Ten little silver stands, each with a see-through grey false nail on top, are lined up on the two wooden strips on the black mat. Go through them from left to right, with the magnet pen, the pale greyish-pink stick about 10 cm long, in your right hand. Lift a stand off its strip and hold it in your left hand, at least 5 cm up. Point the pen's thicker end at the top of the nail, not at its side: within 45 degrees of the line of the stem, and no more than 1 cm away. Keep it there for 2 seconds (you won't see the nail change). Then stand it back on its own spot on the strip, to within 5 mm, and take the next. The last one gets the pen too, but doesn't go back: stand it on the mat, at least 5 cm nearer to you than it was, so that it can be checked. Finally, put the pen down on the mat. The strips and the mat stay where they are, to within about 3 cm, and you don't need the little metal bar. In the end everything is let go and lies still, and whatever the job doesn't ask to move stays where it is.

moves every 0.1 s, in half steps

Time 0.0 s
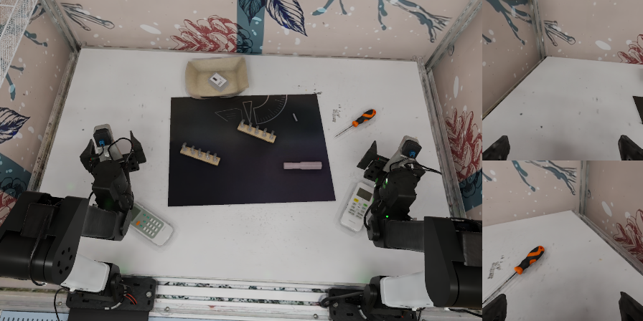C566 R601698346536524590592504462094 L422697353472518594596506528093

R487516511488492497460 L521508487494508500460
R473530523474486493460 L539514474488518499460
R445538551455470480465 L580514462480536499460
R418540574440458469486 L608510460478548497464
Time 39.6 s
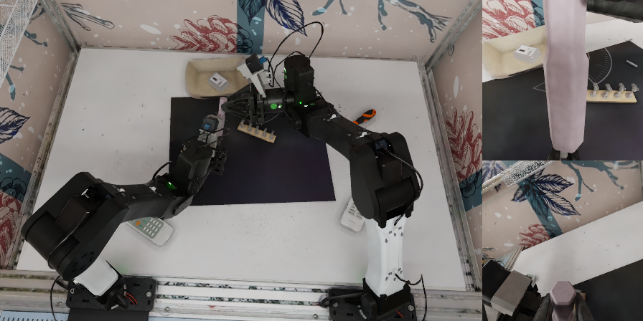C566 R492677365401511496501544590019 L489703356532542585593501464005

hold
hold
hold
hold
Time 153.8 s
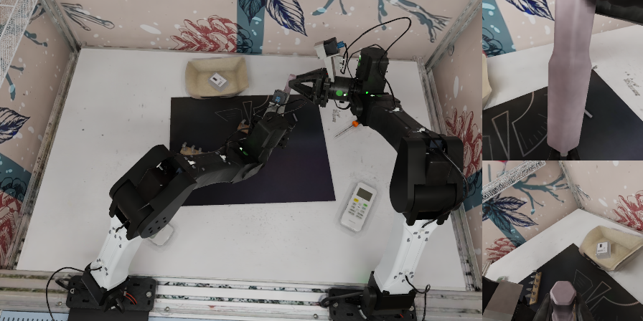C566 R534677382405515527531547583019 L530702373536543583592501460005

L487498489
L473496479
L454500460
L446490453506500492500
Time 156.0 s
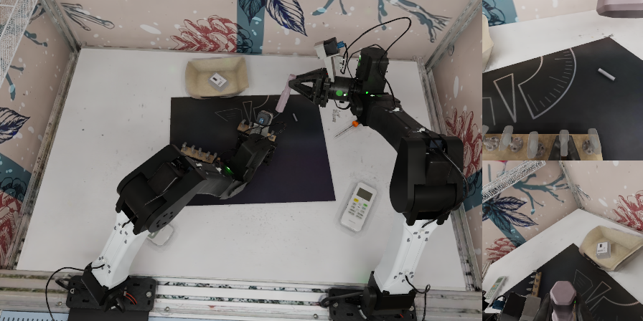C566 R534677382405515527531547583019 L521719369535543583592500461005

hold
hold
hold
L502498500502502500514
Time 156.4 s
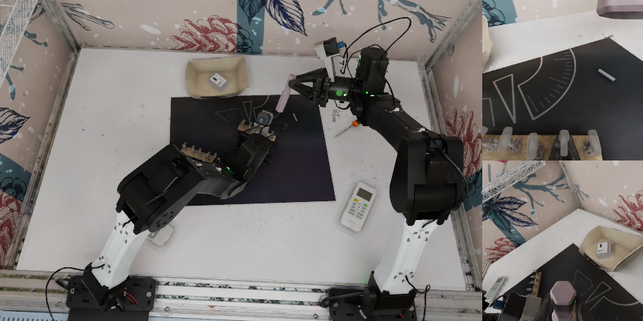C566 R534677382405515527531547583019 L521719369535543583592500461007

L502494500502502500513
L502486500502502498508
L502482502
L498476494
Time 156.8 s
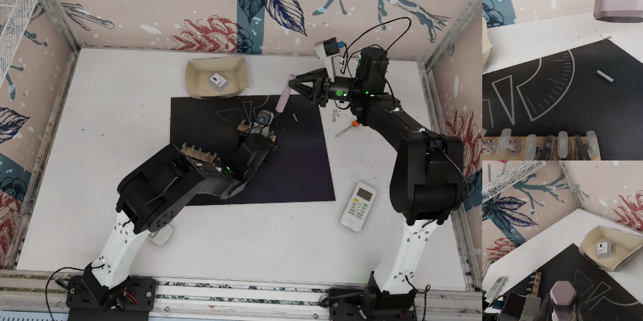C566 R534677382405515527531547583019 L522718369536542583592500460018

L495470486
L491464476502502498500
L488460467502504498500
L491474445498504504500
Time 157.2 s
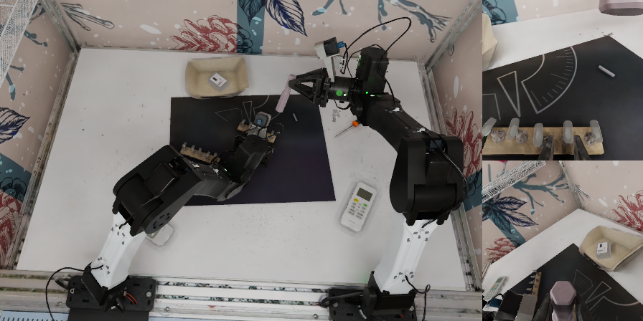C566 R534677382405515527531547583019 L520718367536543583592500460018

L498490428496504508500
L519506443495502510500
L532516468496500508500
L518510507498492504500
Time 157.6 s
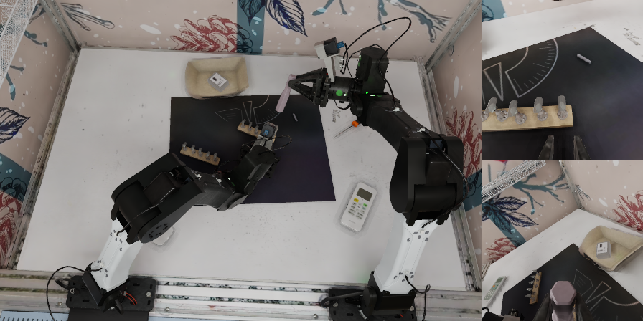C566 R534677382405515527531547583019 L525717359539545581590502456018

L501512528498488504500
L491514524498490502500
L493506518500494498500
L496504508
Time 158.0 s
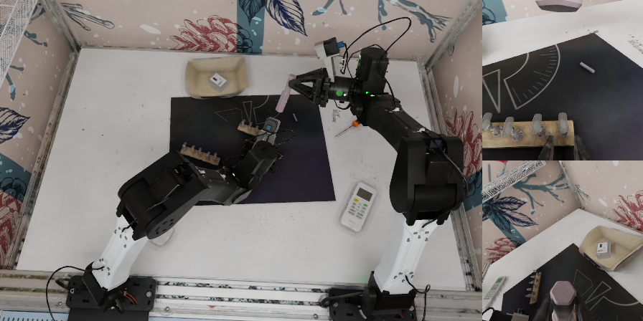C566 R534677382405515527531547583019 L525718363537544582591501458018

hold
hold
hold
hold
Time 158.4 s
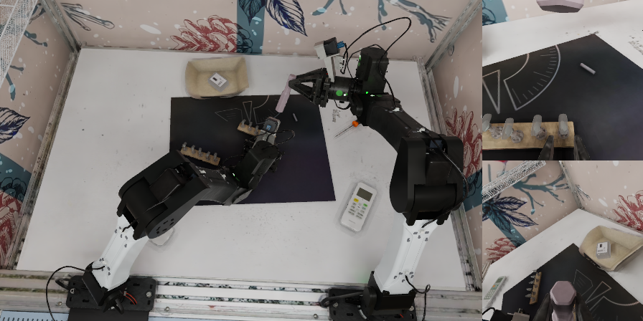C566 R534677382405515527531547583019 L525718363537543582591501458018

hold
hold
L502504504
L504506508502498500500
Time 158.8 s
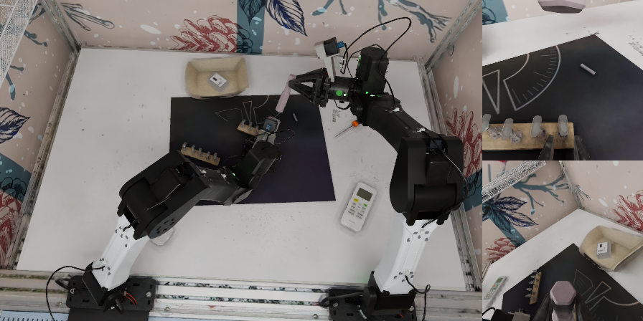C566 R534677382405515527531547583019 L526718364537543582591500459018

L505506512
L505504514
L503500516
L501498516
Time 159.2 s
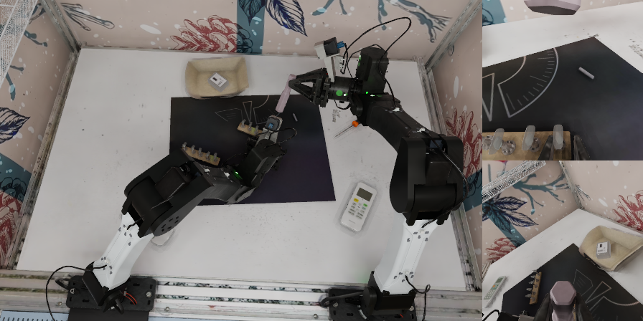C566 R534677382405515527531547583019 L527718366537542583591500459018

L497502510
L494506504
L494508500
L494508500
L494508500
L494508500
L494508500
L494506500
L496508500
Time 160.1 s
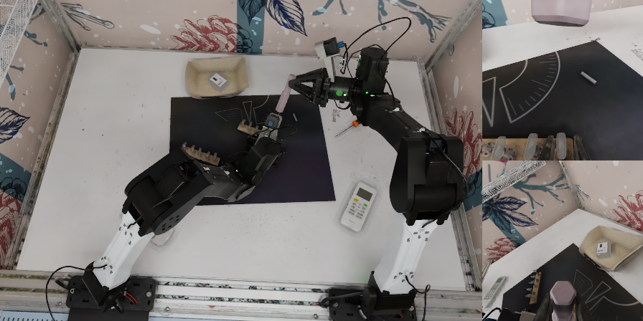C566 R534677382405515527531547583019 L527718367537541583592499460018

L496506498
L498506498
L498506498
L498506498
L498506498
L494508496498500506500
L492512494498500508500
L492512496498500508500
L494510496498500506500
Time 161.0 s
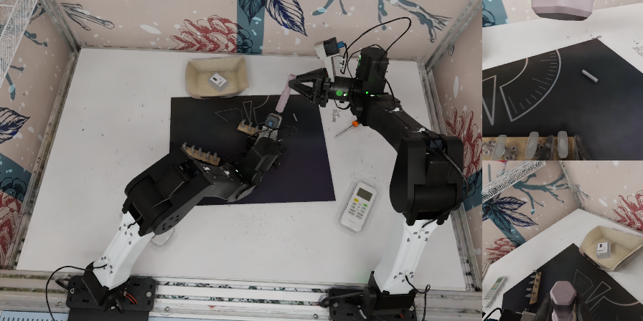C566 R534677382405515527531547583019 L527719367536542583592500460018

L496504498500500504500
L498500498500500500500
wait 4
L498500498500500502488
L498500498500500502488
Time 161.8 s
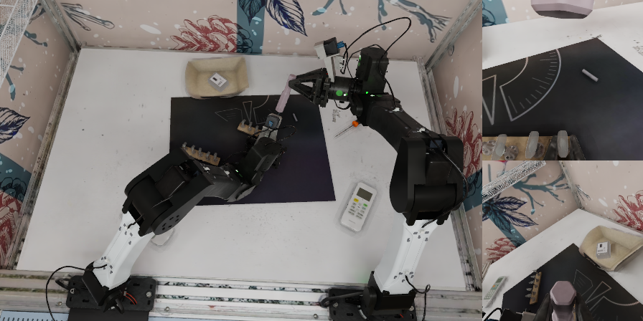C566 R534677382405515527531547583019 L527719367536542583592500460008

L498500498500500502495
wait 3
L498500498500500500507
hold
L500470498502500498500
L500440498
L496398496
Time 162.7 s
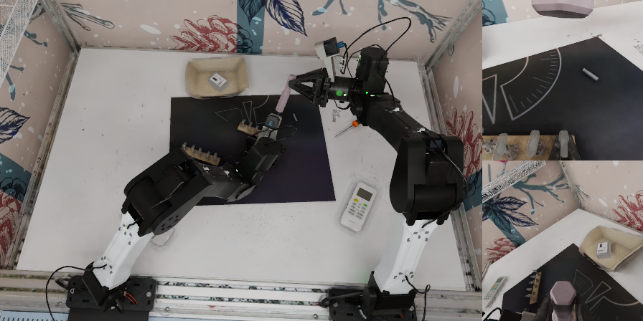C566 R534677382405515527531547583019 L527718366536544583592501460005

L492356496500500502500
L499388514498500504500
L506446532493500510500
L514484539496500504500
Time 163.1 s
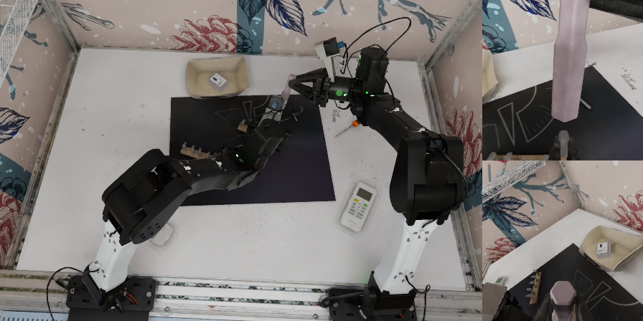C566 R534677382405515527531547583019 L528701370535542584592501461005

L516500531498502500500
L519506517
L523494511502506494500
L520488509502506494500
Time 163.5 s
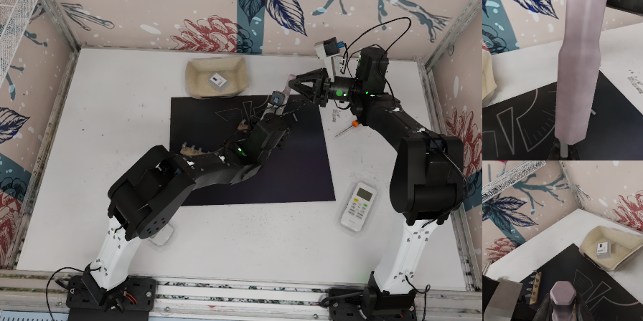C566 R534677382405515527531547583019 L528702373534543583592501461005

L518488507502504494500
L514492507502504496500
L510496505500502498500
L510494505
L510494505
L510494505
L510494505
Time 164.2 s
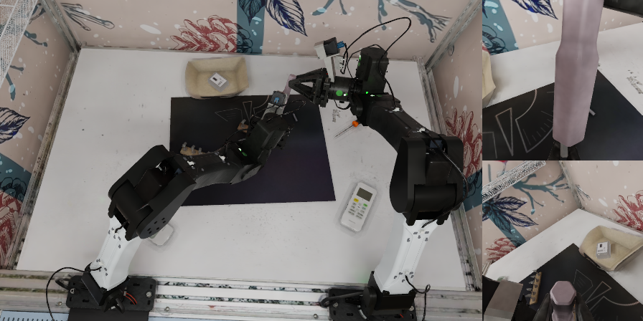C566 R534677382405515527531547583019 L529702373535543583592501461005

L510494505
L508496502
L506500500
L504502500
